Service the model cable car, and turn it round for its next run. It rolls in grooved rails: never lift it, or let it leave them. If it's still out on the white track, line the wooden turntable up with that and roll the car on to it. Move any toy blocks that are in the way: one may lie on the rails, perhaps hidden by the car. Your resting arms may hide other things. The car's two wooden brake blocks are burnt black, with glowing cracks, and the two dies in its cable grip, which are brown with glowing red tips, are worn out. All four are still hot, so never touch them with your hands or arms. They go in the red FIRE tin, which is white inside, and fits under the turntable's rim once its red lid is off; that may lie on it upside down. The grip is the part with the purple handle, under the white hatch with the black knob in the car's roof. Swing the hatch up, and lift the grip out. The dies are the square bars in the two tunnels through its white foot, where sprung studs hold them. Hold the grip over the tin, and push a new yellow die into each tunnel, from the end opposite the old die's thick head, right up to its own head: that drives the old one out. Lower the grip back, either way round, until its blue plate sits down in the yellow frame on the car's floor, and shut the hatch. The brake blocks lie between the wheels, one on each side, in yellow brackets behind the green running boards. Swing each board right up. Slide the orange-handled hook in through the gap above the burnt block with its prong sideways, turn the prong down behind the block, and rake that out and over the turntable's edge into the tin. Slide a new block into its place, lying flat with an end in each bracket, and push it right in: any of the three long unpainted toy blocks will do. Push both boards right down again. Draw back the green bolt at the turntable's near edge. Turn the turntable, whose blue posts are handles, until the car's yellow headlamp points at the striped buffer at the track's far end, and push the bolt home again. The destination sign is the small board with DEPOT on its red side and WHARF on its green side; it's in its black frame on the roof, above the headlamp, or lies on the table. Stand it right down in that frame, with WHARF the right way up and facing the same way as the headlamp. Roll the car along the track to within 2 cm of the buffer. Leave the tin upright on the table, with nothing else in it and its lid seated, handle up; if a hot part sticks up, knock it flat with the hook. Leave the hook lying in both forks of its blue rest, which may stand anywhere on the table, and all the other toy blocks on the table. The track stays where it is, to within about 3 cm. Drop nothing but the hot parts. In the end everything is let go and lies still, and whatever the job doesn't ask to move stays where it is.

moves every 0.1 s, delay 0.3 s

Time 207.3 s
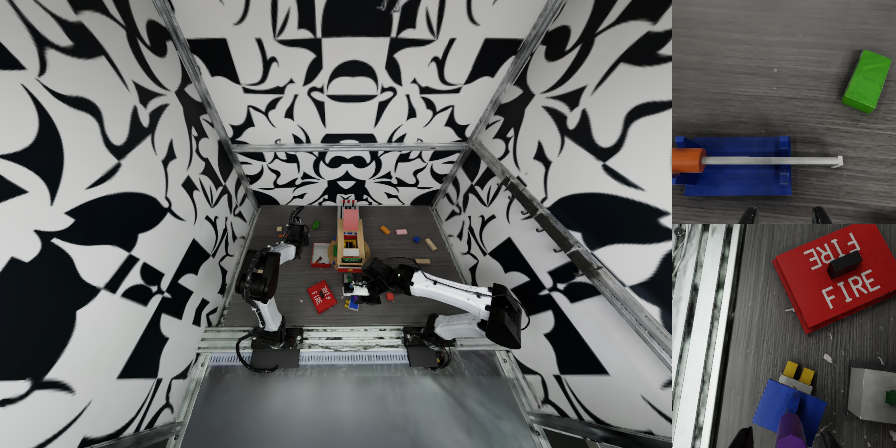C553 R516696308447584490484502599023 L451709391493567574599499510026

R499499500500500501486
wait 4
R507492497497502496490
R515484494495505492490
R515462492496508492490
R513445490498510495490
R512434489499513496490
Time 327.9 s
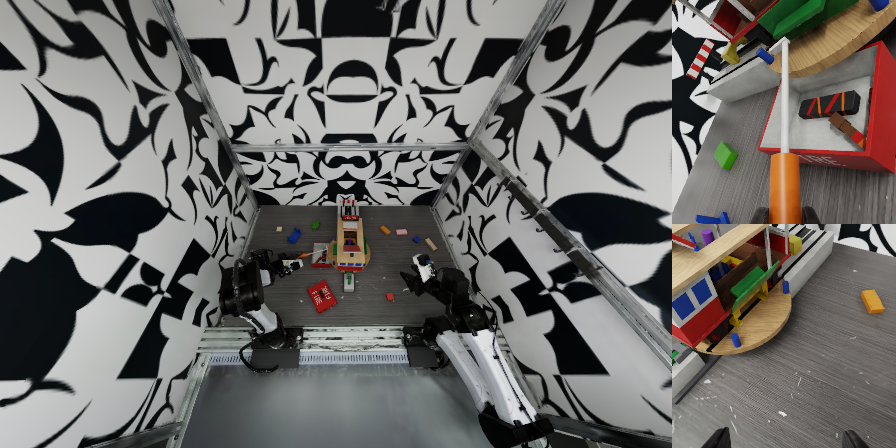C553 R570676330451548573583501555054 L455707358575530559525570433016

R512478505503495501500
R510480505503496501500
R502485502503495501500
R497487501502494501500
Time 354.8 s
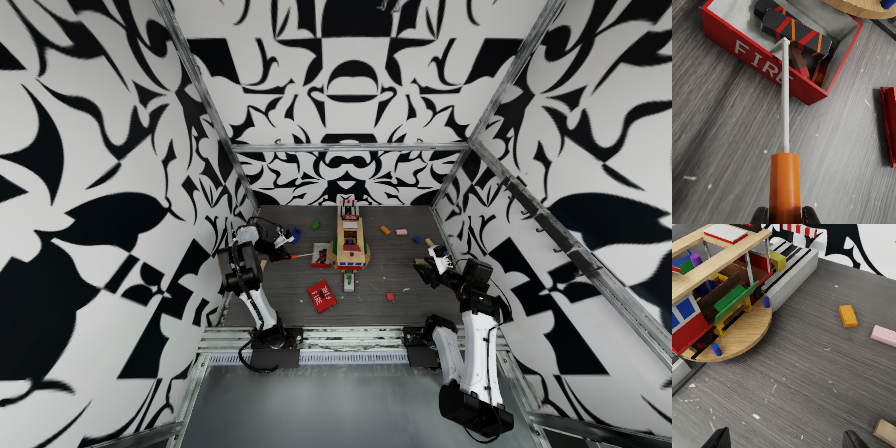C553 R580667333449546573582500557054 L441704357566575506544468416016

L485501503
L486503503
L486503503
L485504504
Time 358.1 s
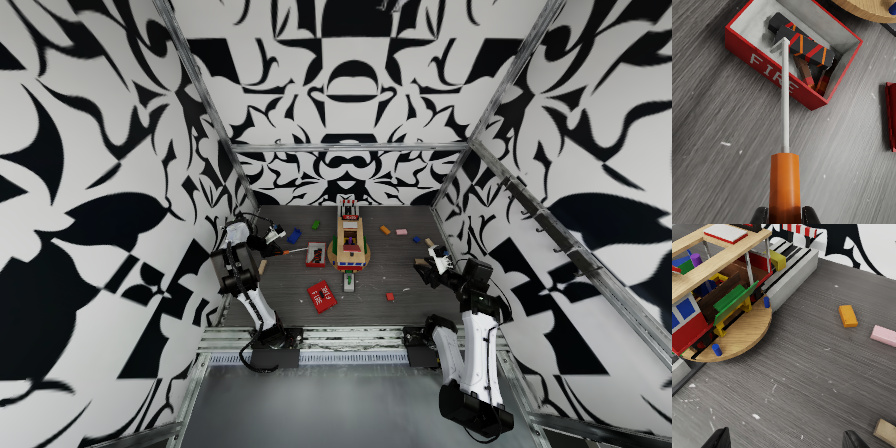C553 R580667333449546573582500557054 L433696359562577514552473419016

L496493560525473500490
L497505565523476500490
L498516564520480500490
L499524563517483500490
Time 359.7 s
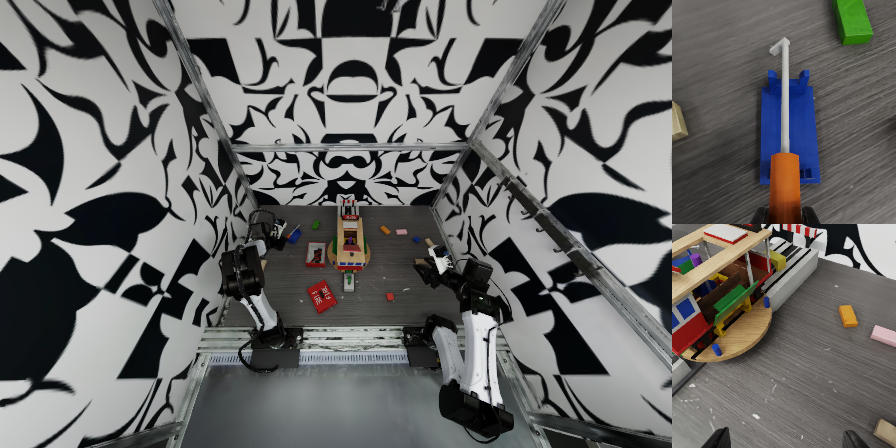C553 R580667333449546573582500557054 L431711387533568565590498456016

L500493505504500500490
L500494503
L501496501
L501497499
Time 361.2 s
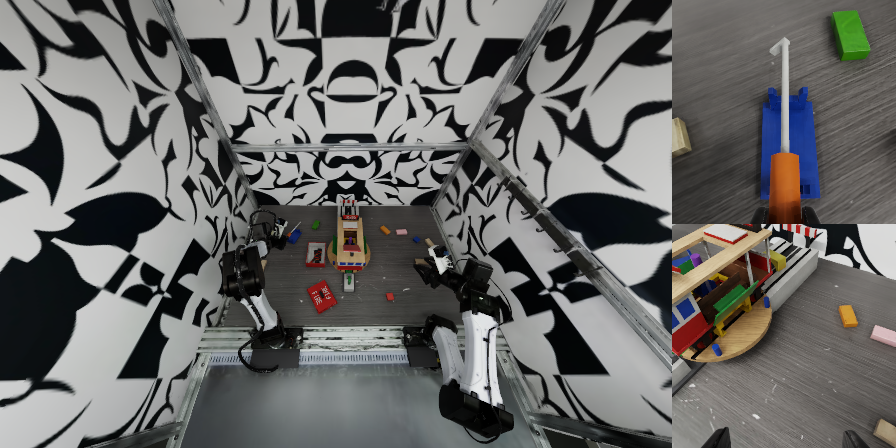C553 R580667333449546573582500557054 L432709389533564569590500456016

L501503499499499501490
L503504499500497501490
L502507500500497501490
L499507502501497501490
L495507505502497502490
L494509505501497502490
L494512504500497502490
L494513504499497501490
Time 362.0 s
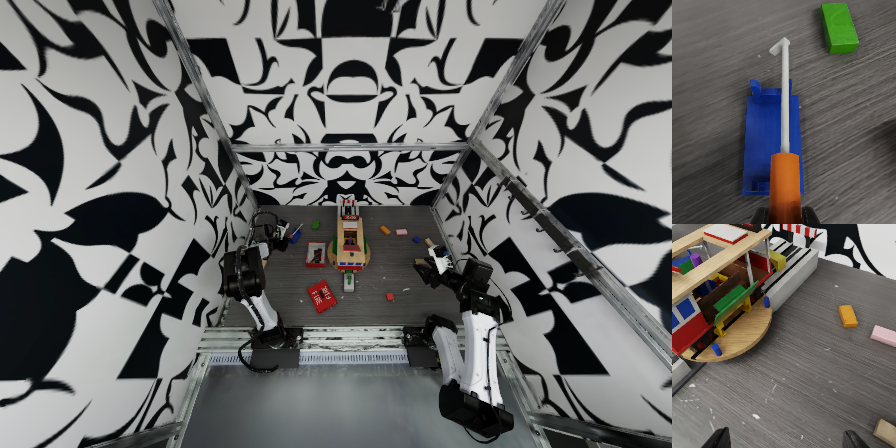C553 R580667333449546573582500557054 L434711387534565568590499456016

L494514503499497501490
L495515502498497501490
L495515502498497501490
L495515502498497501490
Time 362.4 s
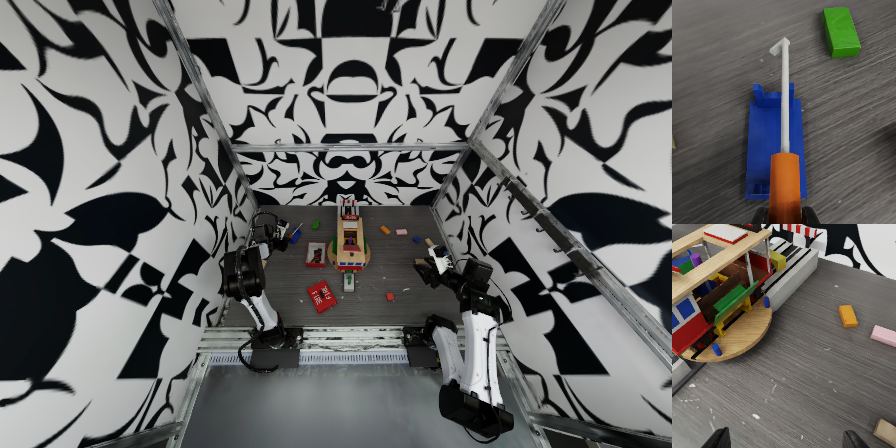C553 R580667333449546573582500557054 L434711388534564569590500456016

L495514502498497501540
L495514502498497501540
L495512501498497501535
L496507501498498501508
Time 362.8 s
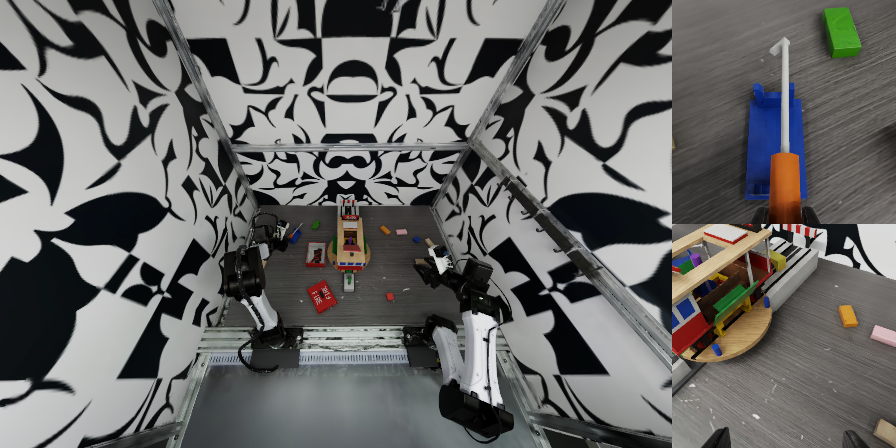C553 R580667333449546573582500557054 L434711388534564569590500456020

L498503501
hold
hold
hold
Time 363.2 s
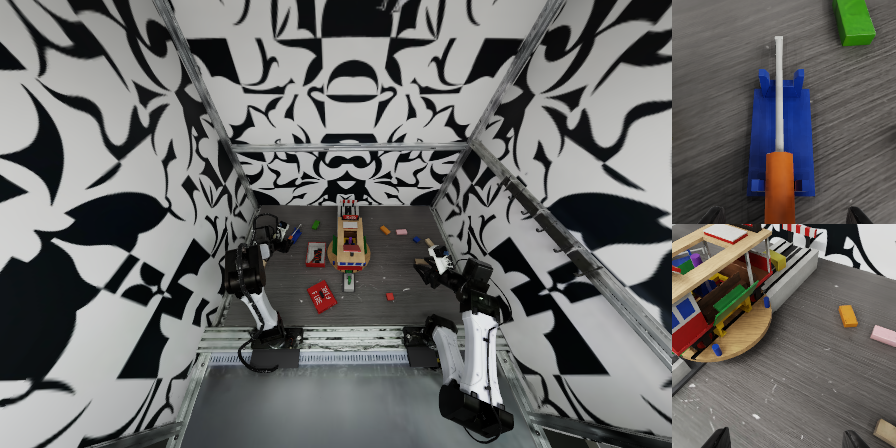C553 R580667333449546573582500557054 L433715388532565569591500458060

hold
L500498501
L500498501
L500498501
L500498501
L500498501
L500498501
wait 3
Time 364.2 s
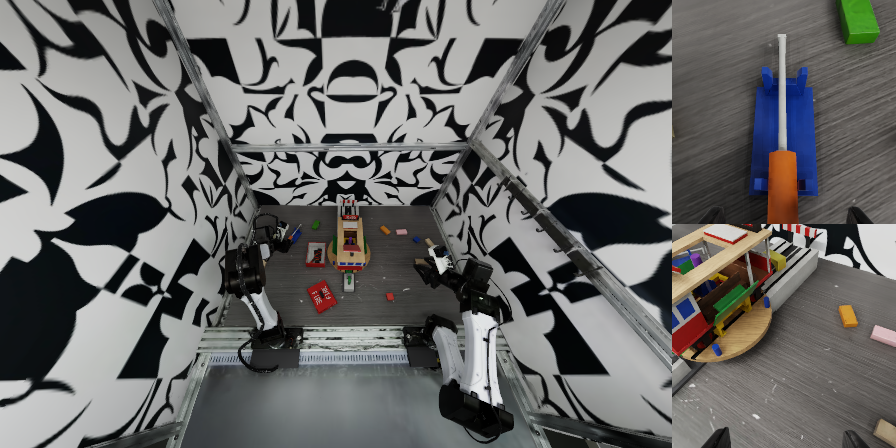C553 R580667333449546573582500557054 L433715388531566569591500459060

hold
hold
hold
L501492498
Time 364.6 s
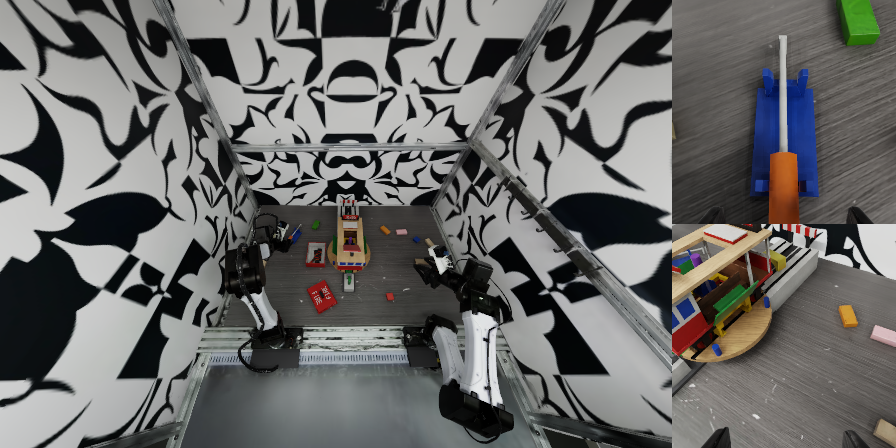C553 R580667333449546573582500557054 L433715388531566569591500459060

L502485496498500499500
L496479499498496500500
L490471504500491500500
L482461505503479502500
L476455504505469503500
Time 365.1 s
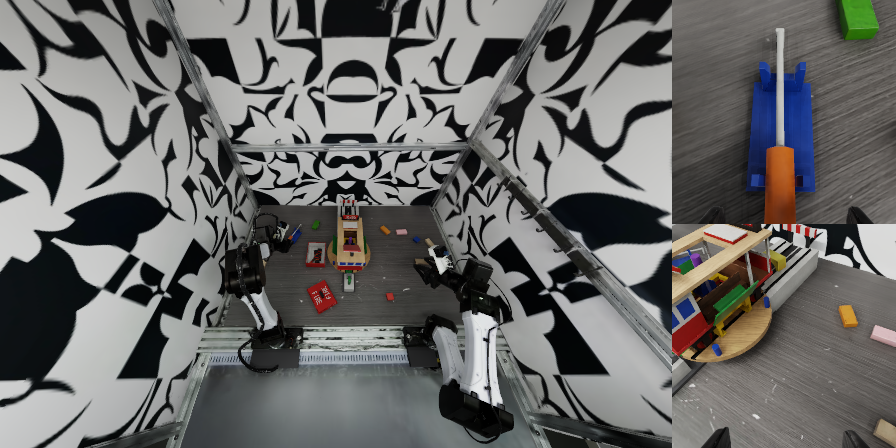C553 R580667333449546573582500557054 L433715387531567567591498459060

L476454493507459504531
L477458482509452504531
L476475469508446502516
L472485466509443502500
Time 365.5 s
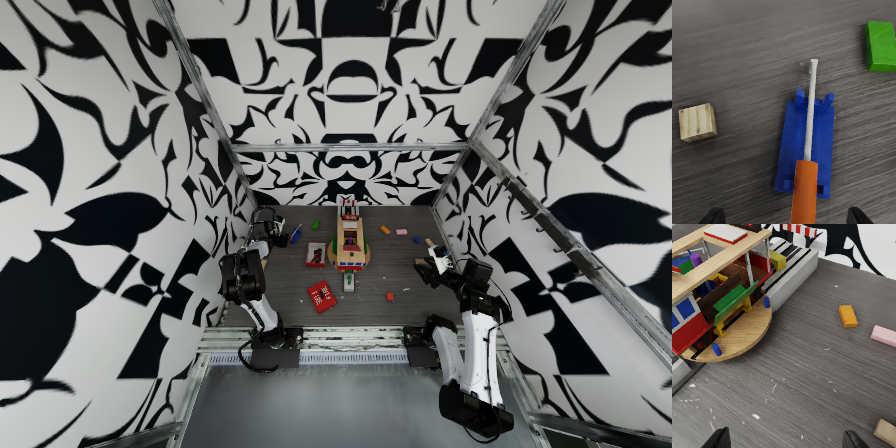C553 R580667333449546573582500557054 L429704389518566573597501476067

L468495462510441502500
L467501458511441503500
L467506454511441504500
L468509450510442505500
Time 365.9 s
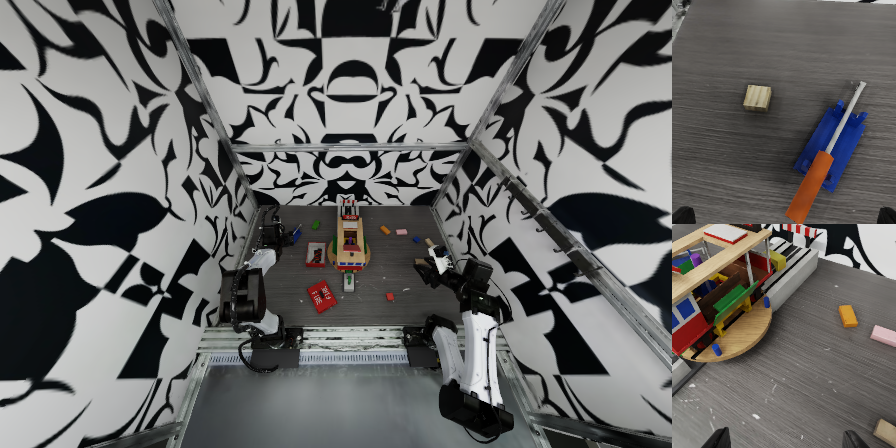C553 R580667333449546573582500557054 L428697382482563576598504519091

L468513446508444506500
L469522442504446507500
L471521447505449507500
L474514454508451508500
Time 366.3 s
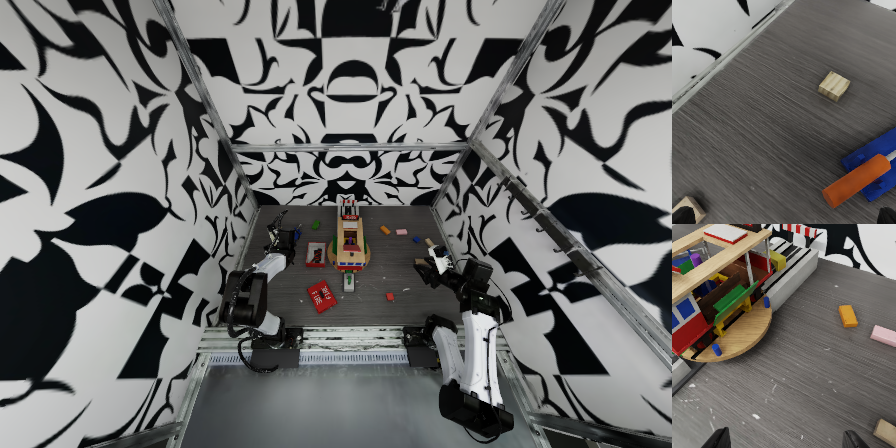C553 R580667333449546573582500557054 L424701370443557558573502569091

L475510460508458509500
L476509462506464509500
L479507465502474510500
L482505471499481509500
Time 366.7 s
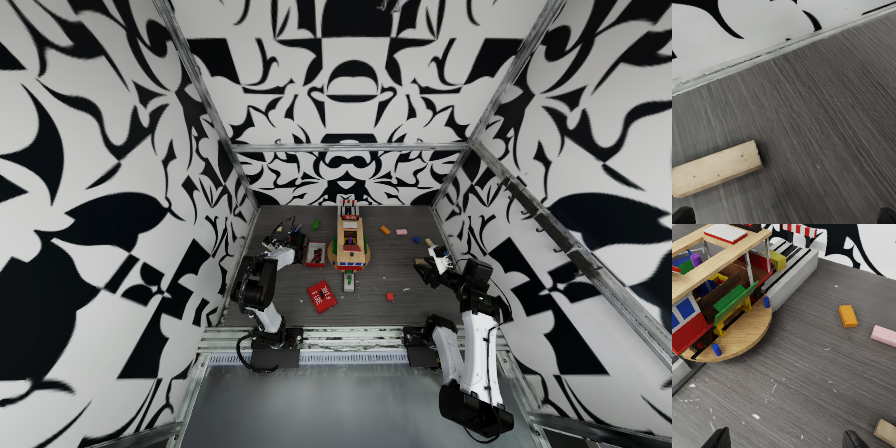C553 R580667333449546573582500557054 L420708362424556532539501592091

L485500477498488509500
L486496482497492508500
L488493485496496508500
L489493487496497508500
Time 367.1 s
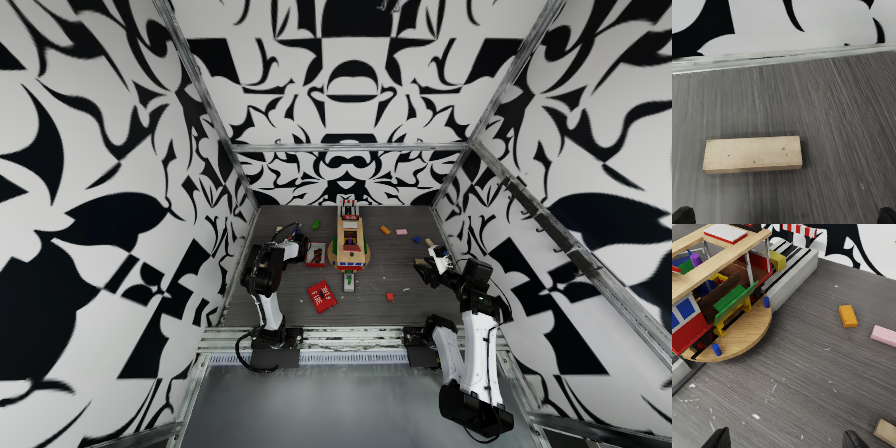C553 R580667333449546573582500557054 L417713357417554515515496599091

L489494488495498508500
L489494488495498508500
L491495489495499507500
L494497492496500505500
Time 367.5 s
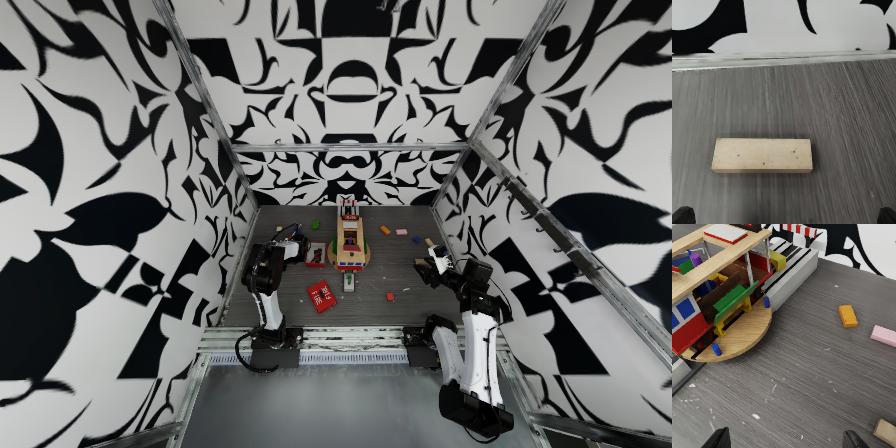C553 R580667333449546573582500557054 L416713356416553512511494599091

L497499494497500503500
L498501495
L499502496
L500502497
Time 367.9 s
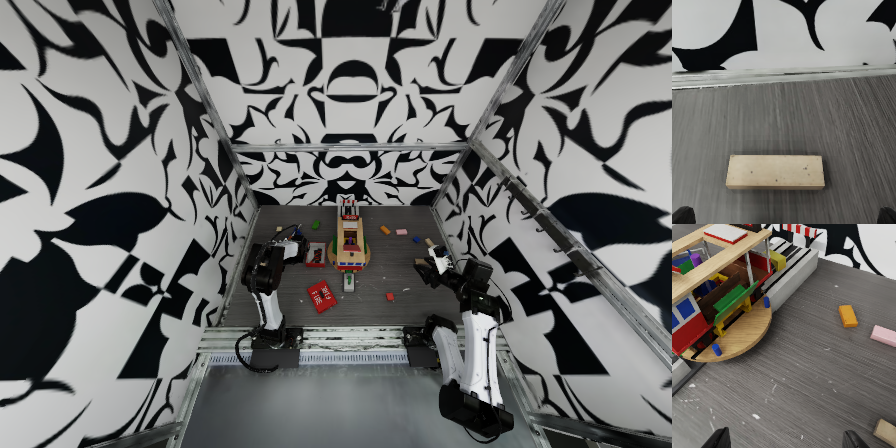C553 R580667333449546573582500557054 L414711354413549510510497599091

L500502498
hold
hold
hold
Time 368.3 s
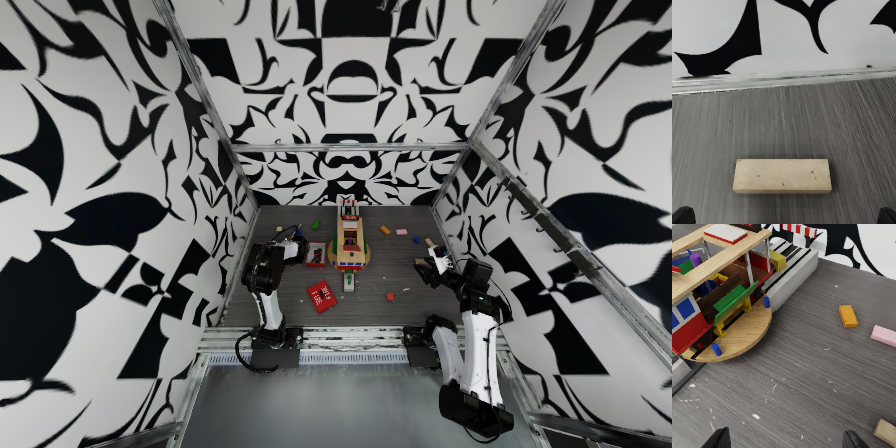C553 R580667333449546573582500557054 L414711353413548509510499599091

hold
L493515504501501499500
L485529506503502499500
L484531506
L489523509502502500500
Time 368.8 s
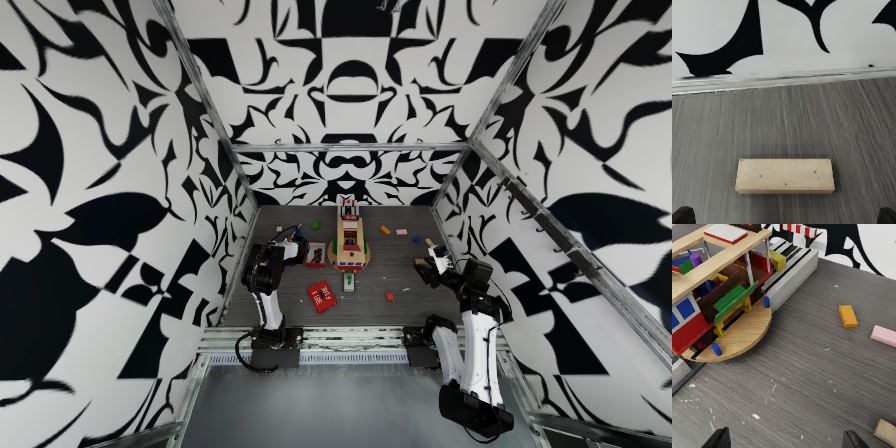C553 R580667333449546573582500557054 L414712353413548509510499600091

L495512514504503499500
L497508513503502500500
L497506508
L498506505
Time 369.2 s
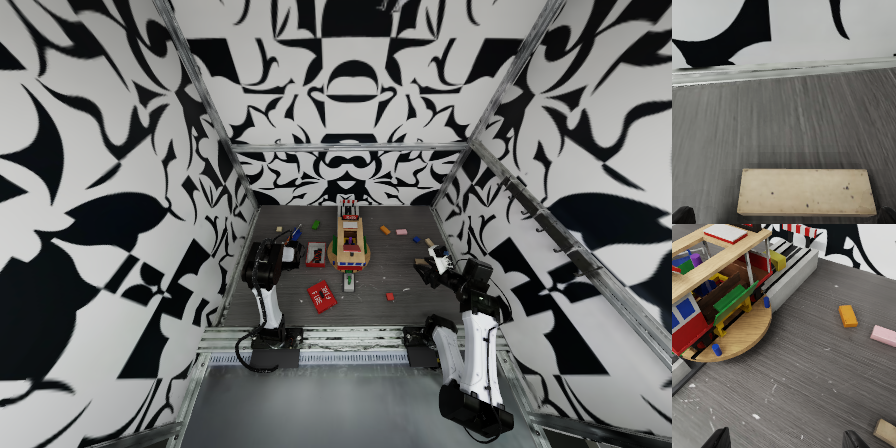C553 R580667333449546573582500557054 L408721351413548508509501600091

L498504504
L499502504
L499502504
L500501504
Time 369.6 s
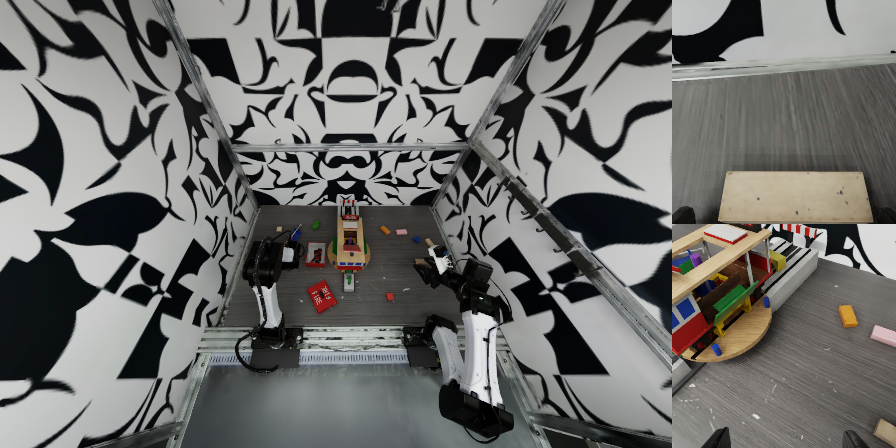C553 R580667333449546573582500557054 L407723352413548508509500600091

L500500504
L500500503
L500500504
L500500503
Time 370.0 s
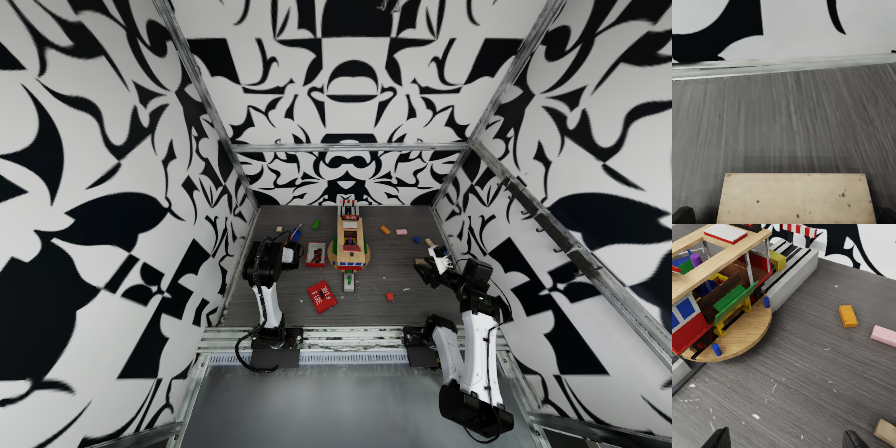C553 R580667333449546573582500557054 L407724352413548509510500600091

L500500502
hold
hold
hold
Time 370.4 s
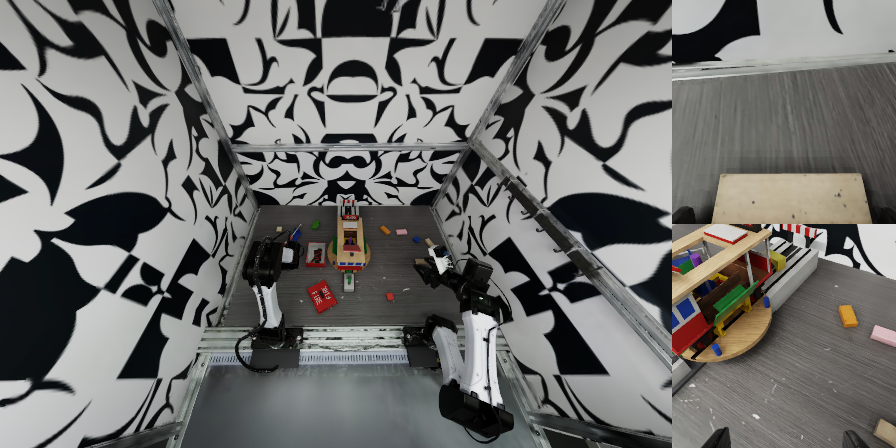C553 R580667333449546573582500557054 L407724353413548509510500599091

hold
L500500500500500500460
L500500500500500500460
L500500500500500500460
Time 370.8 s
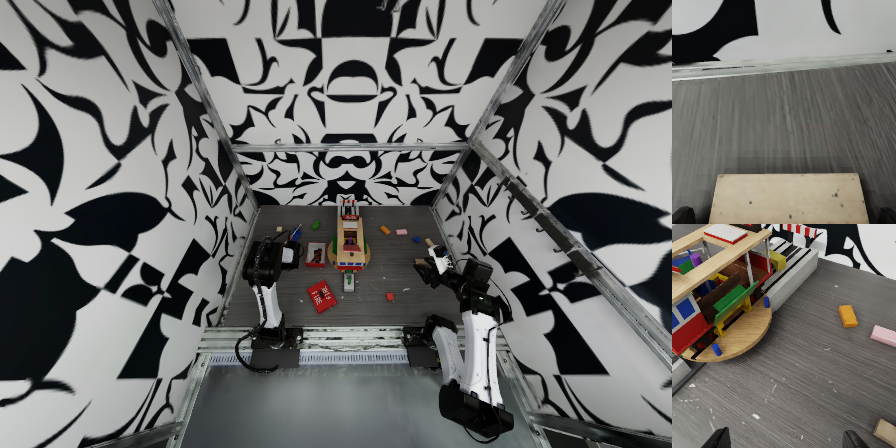C553 R580667333449546573582500557054 L407724353413548510511499599091

L500500500500500500460
L500500500500500500460
hold
hold
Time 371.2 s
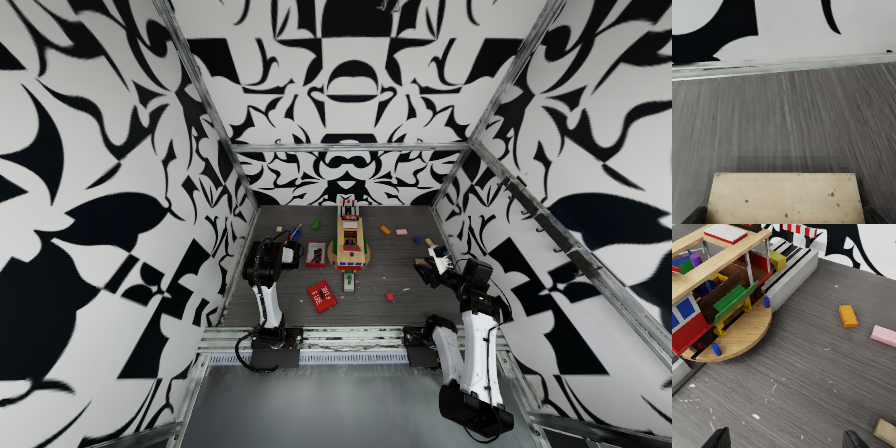C553 R580667333449546573582500557054 L407724353413548510511499599074

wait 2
L502487513501505499490
L504473525502510498490
L511463528503522498490
L517457527505532497490
L527461521504543497490
L536468523502552498490
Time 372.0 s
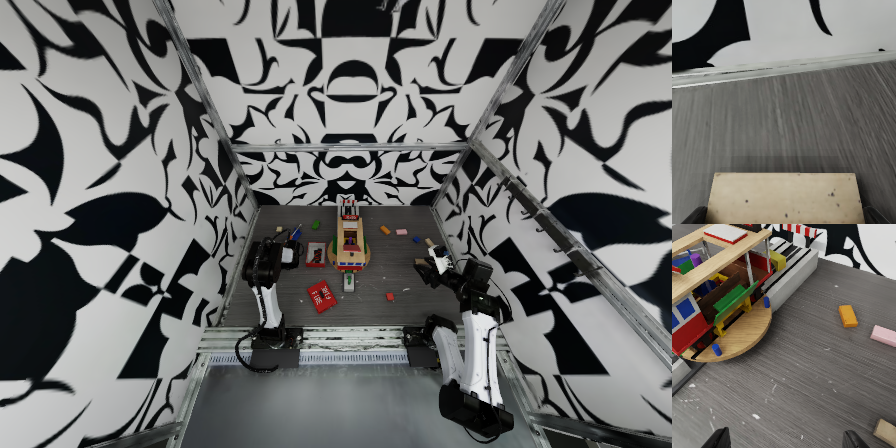C553 R580667333449546573582500557054 L407721355413548513516502599074

L544472528503558499490
L551472531505561499490
L557471533508563498490
L560469532510564498490
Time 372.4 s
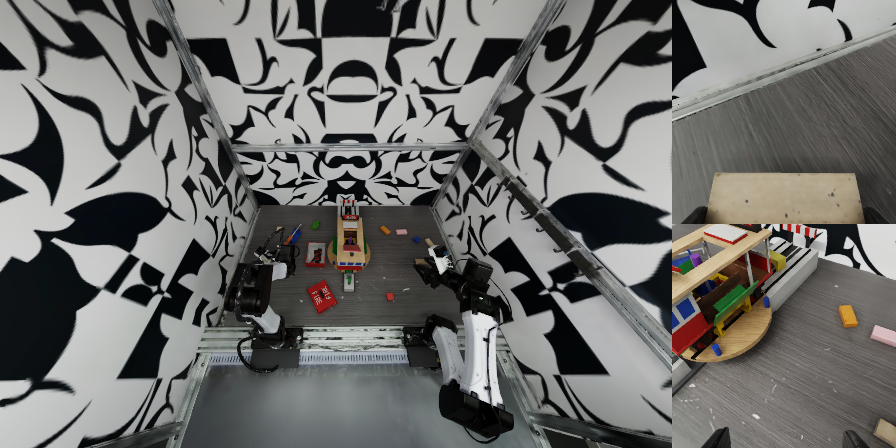C553 R580667333449546573582500557054 L412713353425551542550503587074

L562469529512564498490
L564468525513564498490
L565468522513564498490
L566467518514564498490
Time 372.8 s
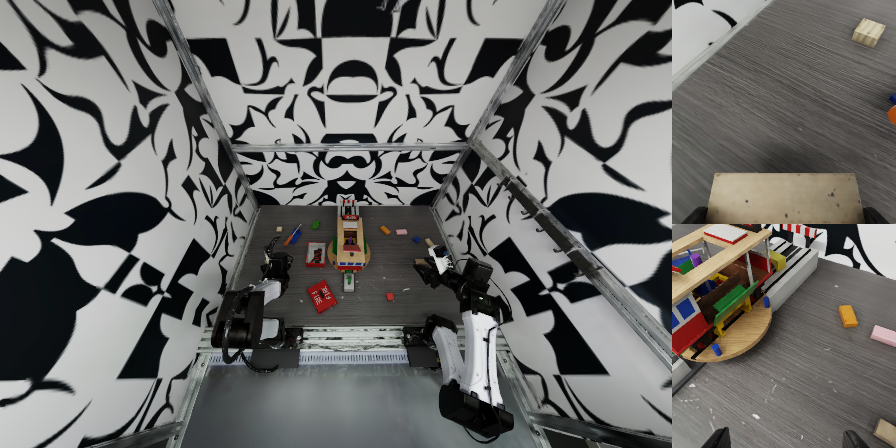C553 R580667333449546573582500557054 L423711356459555573587501549074

L566469515514564497490
L565469513514564496490
L564470512514563495490
L562471508513563495490
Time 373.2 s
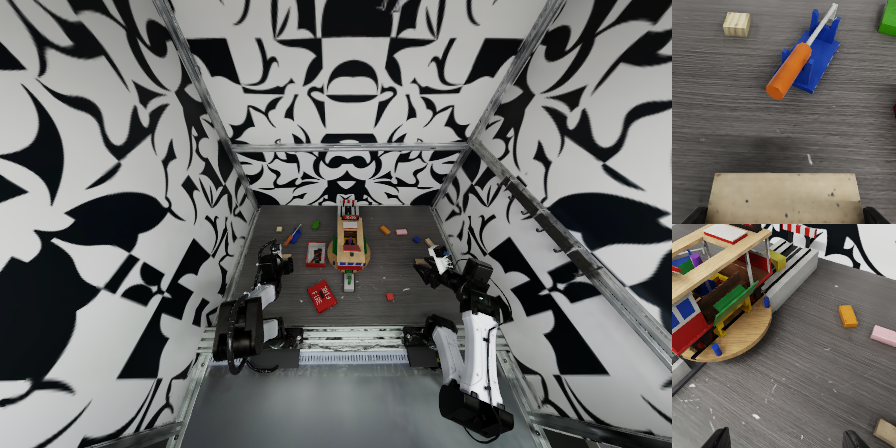C553 R580667333449546573582500557054 L435710358503556583600497499074

L562473504512562494490
L561475500511560493490
L557475498511557491490
L556476496509554490490
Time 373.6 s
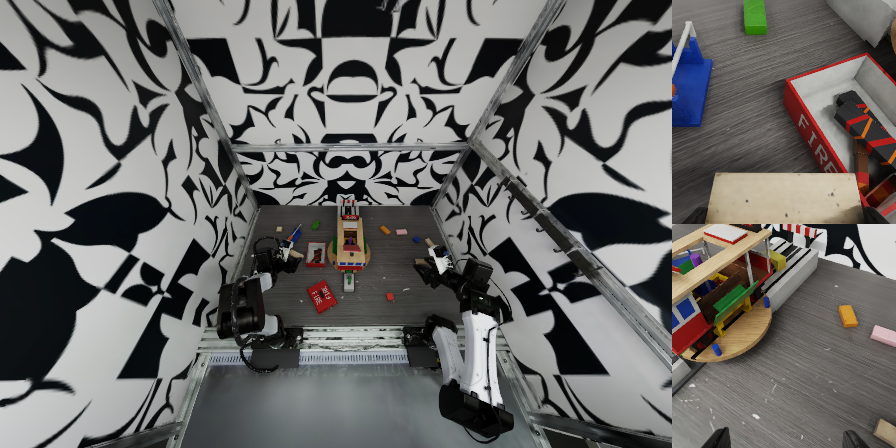C553 R580667333449546573582500557054 L448709361548554570585493448074

L552477493508549490490
L548477490507545489490
L544478495506539489490
L541479502506534489490
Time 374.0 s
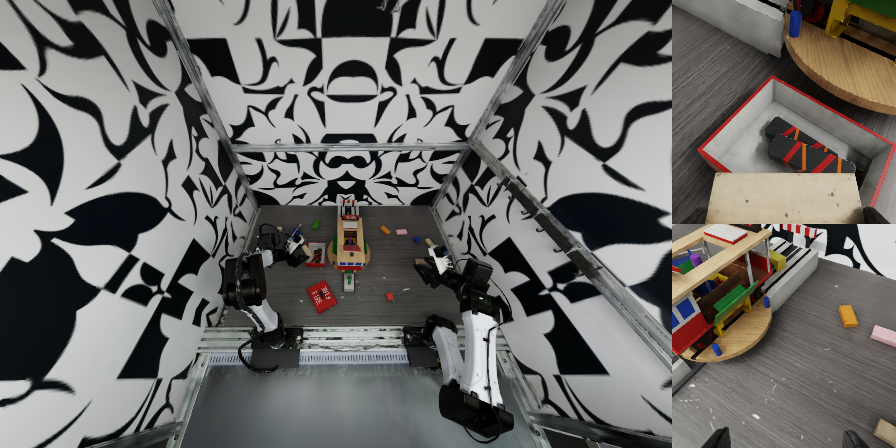C553 R580667333449546573582500557054 L460708366576551539549494413074

L541483506506526489490
L542485507506520489490
L540486498503514488490
L537486493501509488490
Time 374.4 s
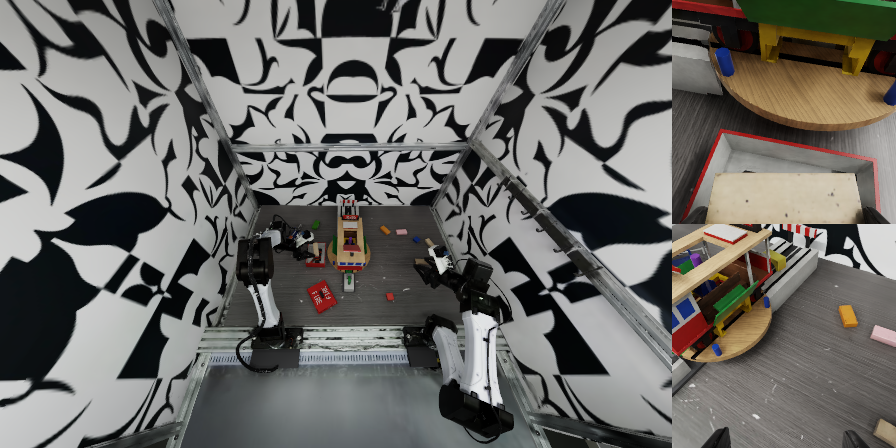C553 R580667333449546573582500557054 L471708371586551508510498400074

L526483492500505488490
L518481496500502488490
L513480498500501489490
L512480499500501489490
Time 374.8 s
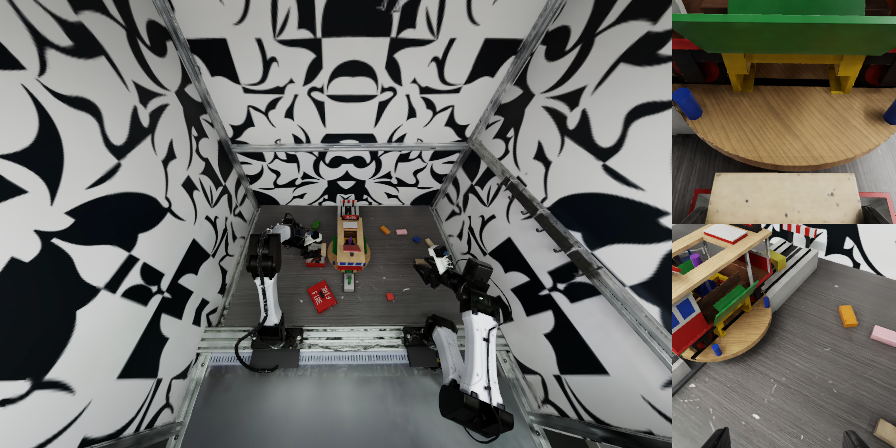C553 R580667333449546573582500557054 L479710370586550498498500400074

L512480499500501489490
L512480499500501489490
L511480500500501489490
L510480500501501489490
L510481500501501489490
L510481500501501489490
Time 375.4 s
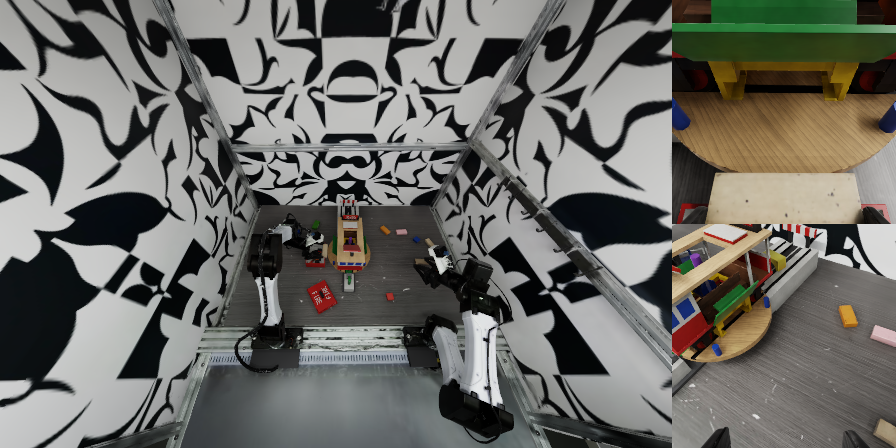C553 R580667333449546573582500557054 L481711370587550497497499400074

L510481500501501490490
L510482500501501490490
L509483500501501491490
L509483500501501491490
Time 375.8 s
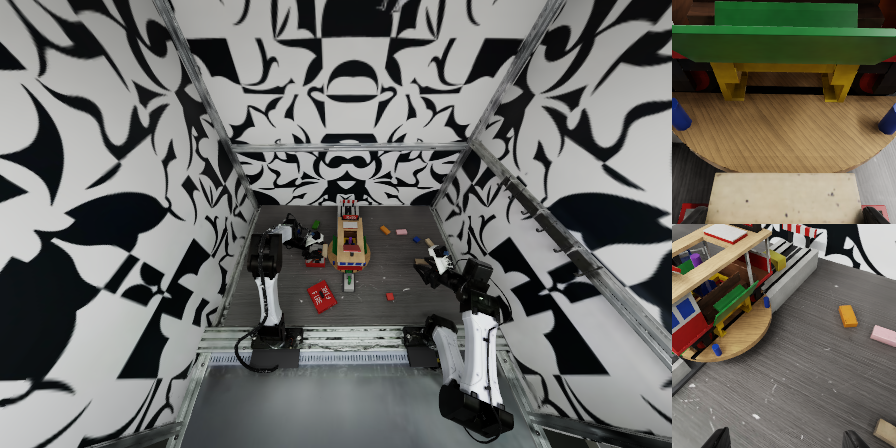C553 R580667333449546573582500557054 L481710370587549497498498400074

L509484499502501491490
L509484499502501491490
L509484499502501492490
L509484499502502492490
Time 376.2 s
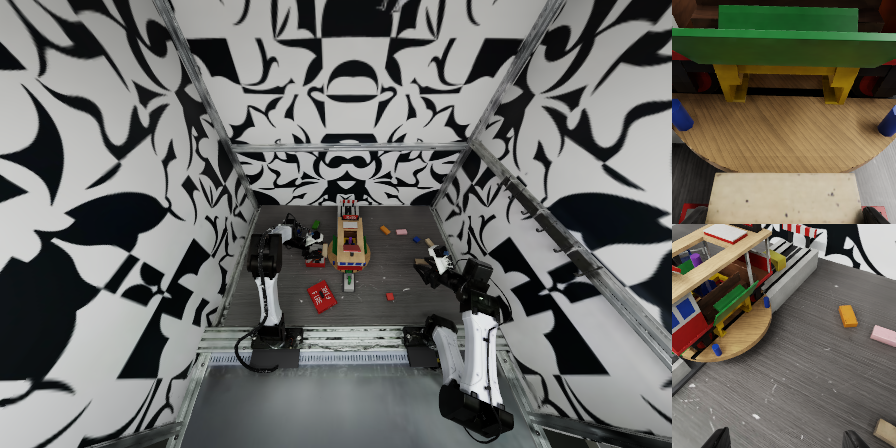C553 R580667333449546573582500557054 L481710370587549498498498400074

L509484499502502492490
L509484499502502492490
L509484499502502492490
L509484499502502492490
L509484499502502492490
L517486503503501490490
L525487507504500488490
L531489505504501489490
L536490504506503491490
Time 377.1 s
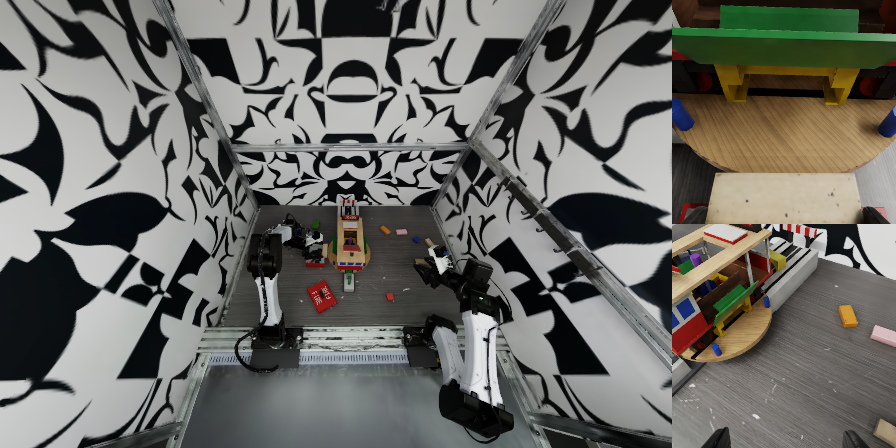C553 R580667333449546573582500557054 L480710370588548498499497400074

L536491502507505494490
L523501500504502500490
L502509504502497505490
L493512507502495507490
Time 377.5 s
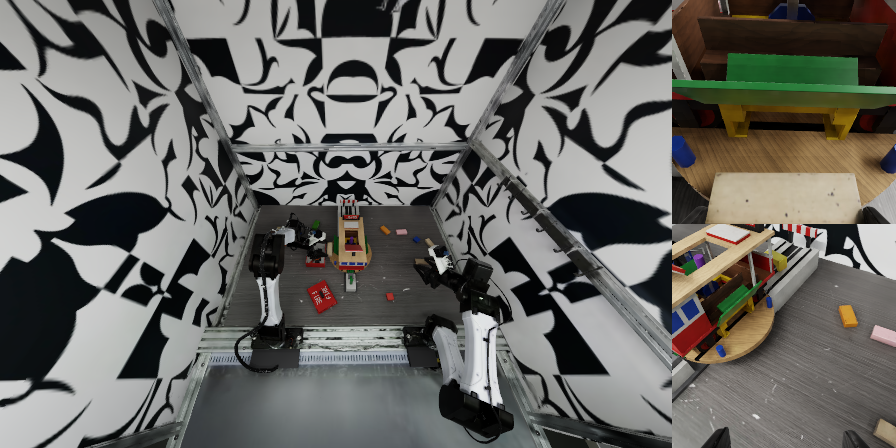C553 R580667333449546573582500557054 L490707369593536496497497400074

L492511507502495508490
L491511508503495508490
L491511508503495508490
L491511508503496508490
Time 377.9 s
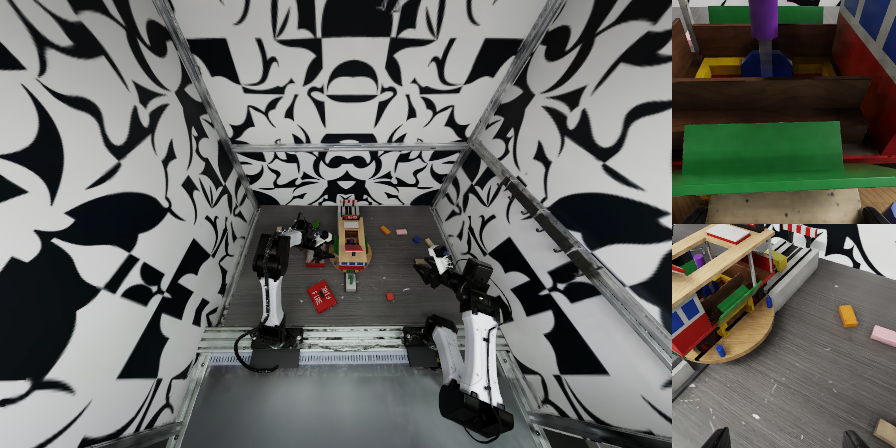C553 R580667333449546573582500557054 L496706368595532493493498400074

L491511508503496508490
L491511508503496508490
L492511507503496508490
L493511506503497508490
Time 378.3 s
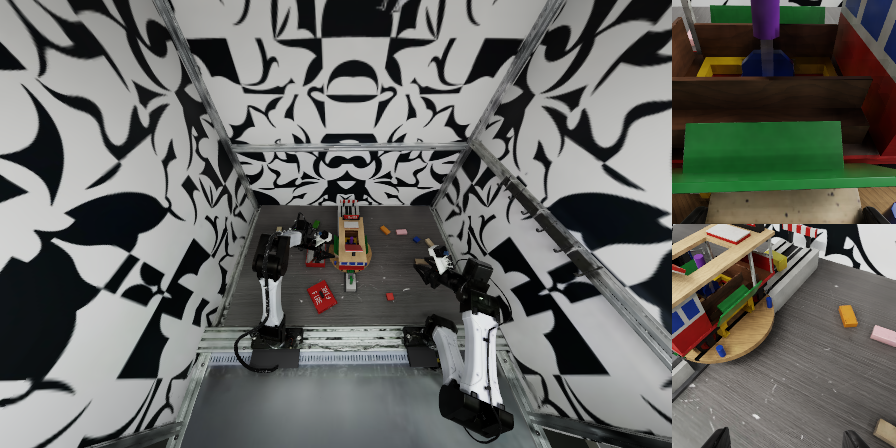C553 R580667333449546573582500557054 L496706368595532493494497400074

L493510505502497507490
L494510504500497506490
L494508503500498505490
L496506502500499503490
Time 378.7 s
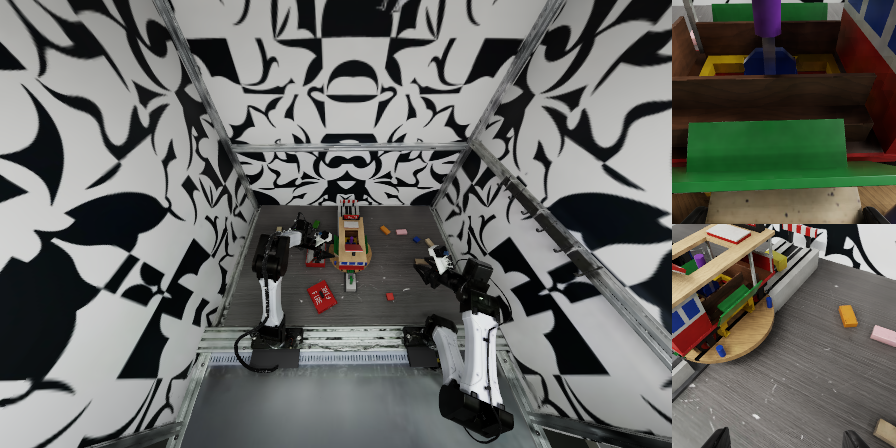C553 R580667333449546573582500557054 L495706368594533495494499400074

L498503500
hold
hold
hold
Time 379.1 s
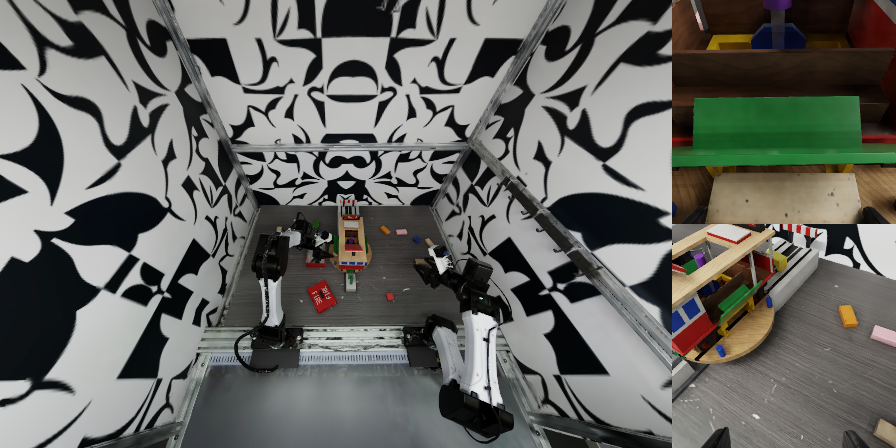C553 R580667333449546573582500557054 L494708369592538497497500400074

hold
hold
hold
hold
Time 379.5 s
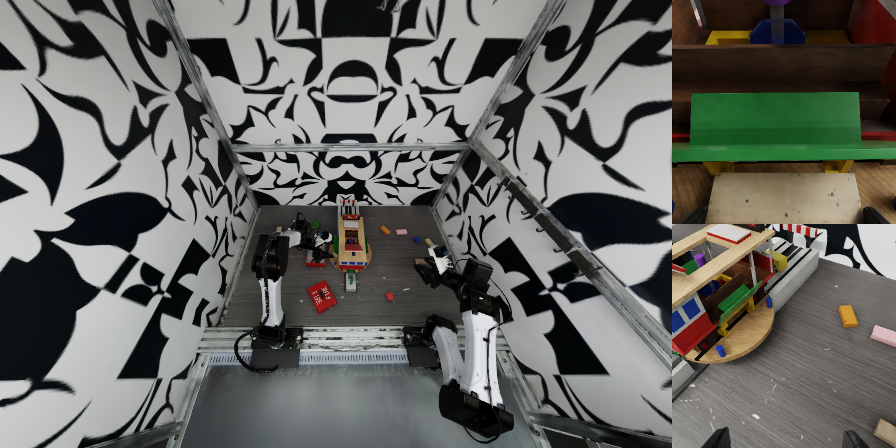C553 R580667333449546573582500557054 L494708369592538497497500400074

L502501502500499500490
L503502504499498501490
L503502504
L502502503
L502502502
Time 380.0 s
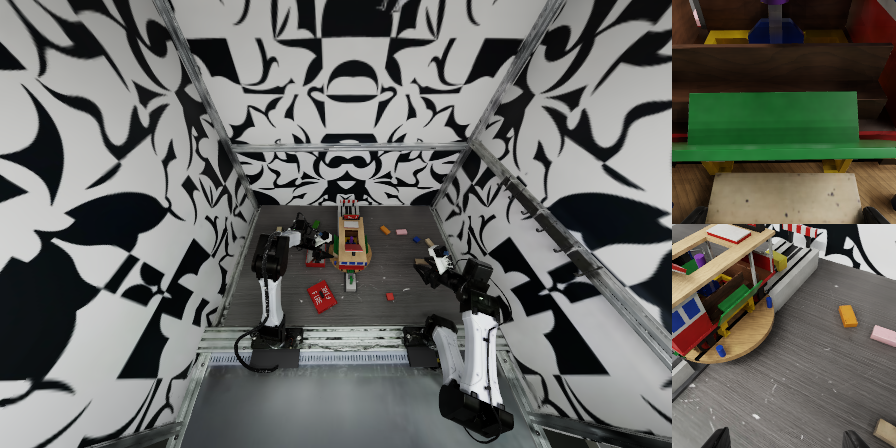C553 R580667333449546573582500557054 L494708369592538497497500400074

L502502501
L502502501
L502502501
L501502501
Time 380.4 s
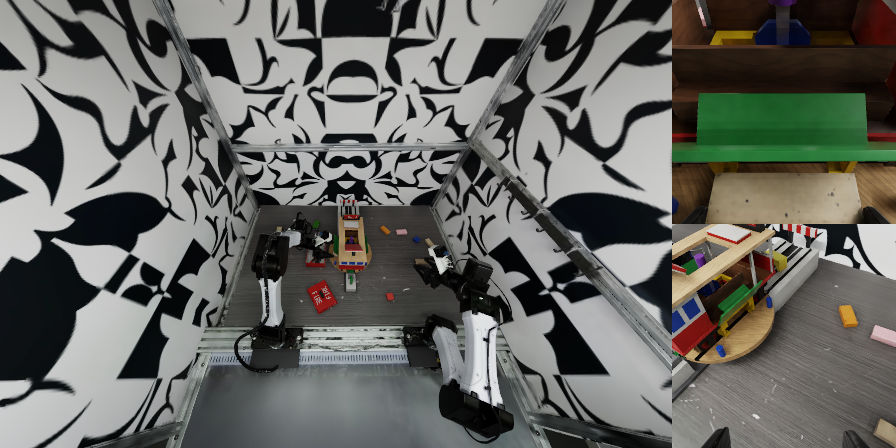C553 R580667333449546573582500557054 L494708370592538497498499400074

L501502500
hold
L501502499
hold
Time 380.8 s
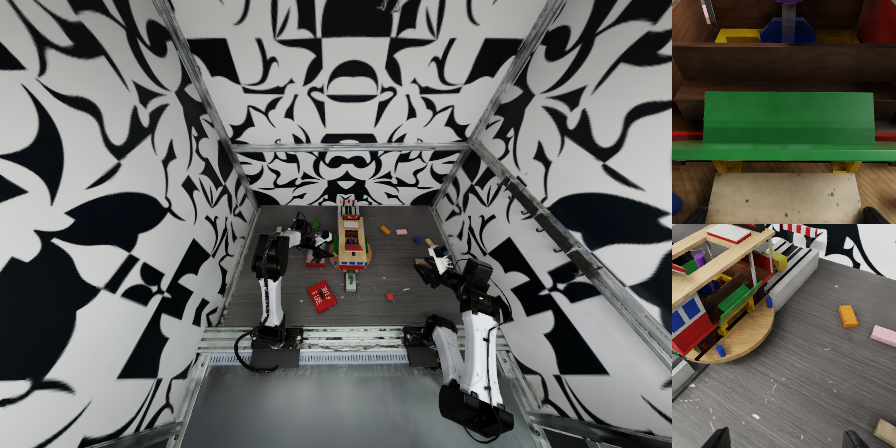C553 R580667333449546573582500557054 L494709370592539498499499400074

hold
hold
L503501499501500499490
L505500500502499498490
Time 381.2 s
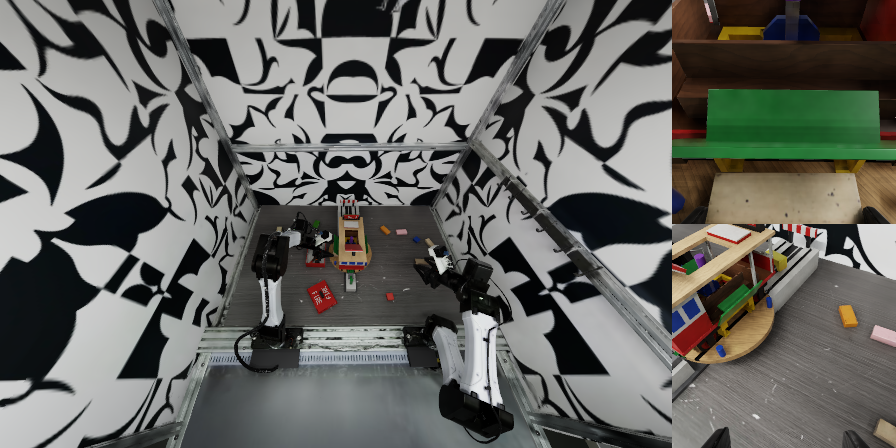C553 R580667333449546573582500557054 L494709371592539499499499400074

L507500500
L507497501502500499490
L506497500
L504497500
L501497501
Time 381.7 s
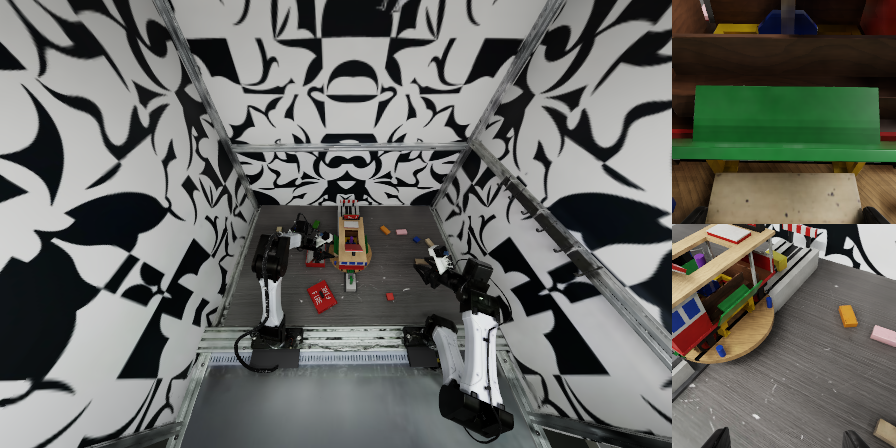C553 R580667333449546573582500557054 L495710370592538500500500400074

L501497501
L501497501
L501497501
L501497501
